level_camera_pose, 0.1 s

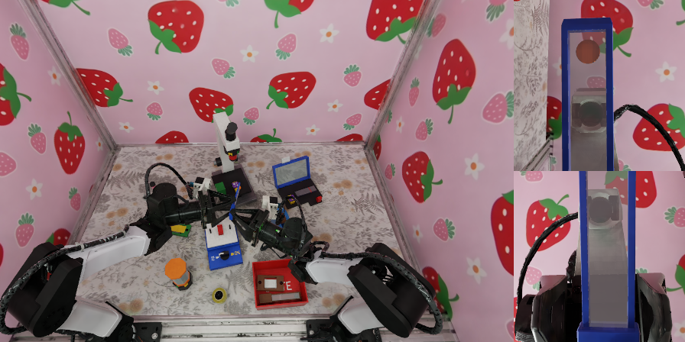R -65 666 396, -88 -8 47, -13 99 -8, 26. L -79 664 429, 95 12 28, 11 -99 7, 50. Camera 884, 0 77 64, 100 1 0
R484666349412492547487599492026 L480666357595512528511401507050

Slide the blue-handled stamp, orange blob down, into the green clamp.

R484667349412492547487599492015 L482666360595512530510401508046
